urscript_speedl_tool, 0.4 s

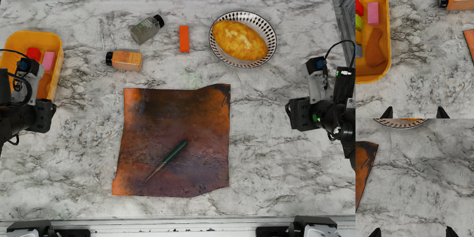R 298 684 295, -10 83 54, 98 0 19, 59. L -299 688 289, 9 83 55, 99 0 -16, 41. Camera 863, 1 93 36, 100 -2 0

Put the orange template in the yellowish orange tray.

halt
